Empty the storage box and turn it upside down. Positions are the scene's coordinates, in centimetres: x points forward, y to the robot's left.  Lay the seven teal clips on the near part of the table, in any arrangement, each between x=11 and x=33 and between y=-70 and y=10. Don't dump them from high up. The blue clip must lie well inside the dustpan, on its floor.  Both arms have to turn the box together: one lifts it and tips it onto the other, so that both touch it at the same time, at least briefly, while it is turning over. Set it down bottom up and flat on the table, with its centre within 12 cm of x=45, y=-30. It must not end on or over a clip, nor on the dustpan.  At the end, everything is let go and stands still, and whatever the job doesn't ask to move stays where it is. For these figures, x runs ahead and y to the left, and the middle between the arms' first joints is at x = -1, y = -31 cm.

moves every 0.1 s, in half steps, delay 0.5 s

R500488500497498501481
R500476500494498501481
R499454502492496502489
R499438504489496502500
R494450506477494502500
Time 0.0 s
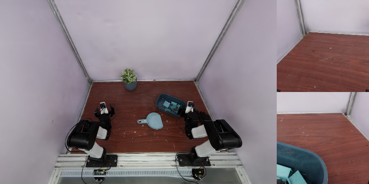C550 R599693370527522594596494474087 L426685374466509594594511533087

R487472501467490502500
R478498497452486504500
R470510494445484504500
R458516494436482506500
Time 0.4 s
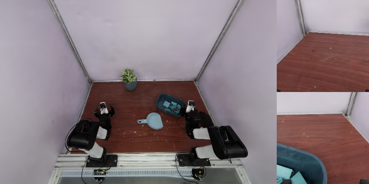C550 R599685370526522594597494475069 L426685374466509594594511533087

R449520490431480507500
R437528487425476508500
R429542484417474509500
R428548478412472509500
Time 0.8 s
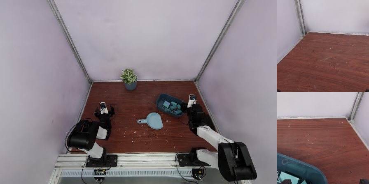C550 R597678373520534592598492481069 L426685374466509594594511533087

R426544474410472509500
R430538468415474508500
R436532462422474508500
R460528456443482506500
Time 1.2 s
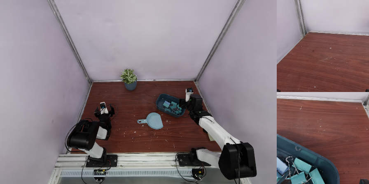C550 R589675376510560579599491494069 L426685374466509594594511533087

R479522455462490503500
R491514460477494502500
R492504476487494501500
R493498488493496500500
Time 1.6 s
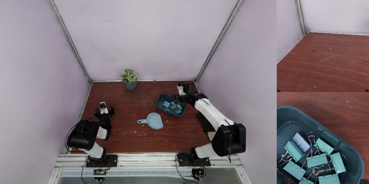C550 R578679379498585552599496510069 L426685374466509594594511533087

R493496493
R494496498
R497500498
hold
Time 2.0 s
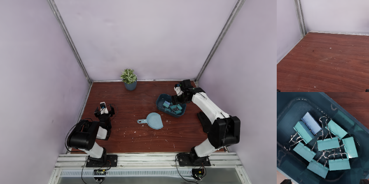C550 R576682375495592539599500513069 L426685374466509594594511533087

hold
hold
hold
hold
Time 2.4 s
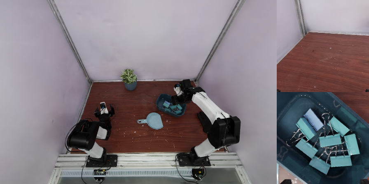C550 R575681374495593537599500514069 L426685374466509594594511533087

R489510512496520502500
R480518523489540502500
R471530533482564505500
R472536534477582506500
R479538532473594504500
R482538527472600503500
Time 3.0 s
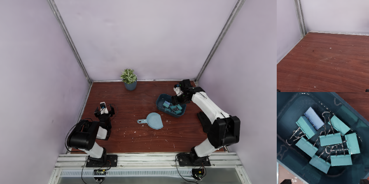C550 R575682374495593536599500514069 L426685374466509594594511533087

R483538522470602502500
R484540516468602501500
R490536508469596499500
R493534500471588497500
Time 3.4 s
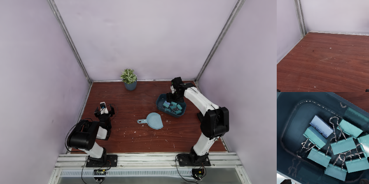C550 R567687381500596527599504486069 L426685374466509594594511533087

R504524483477562494500
R511514473483540493500
R515506467486522493500
R514502476490514493500
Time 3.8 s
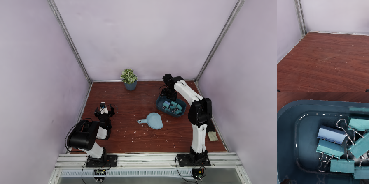C550 R560692388505599514583504445069 L426685374466509594594511533087

R511502483493510496500
R512504486494508494500
R509506489496504495500
R510504492496502495500
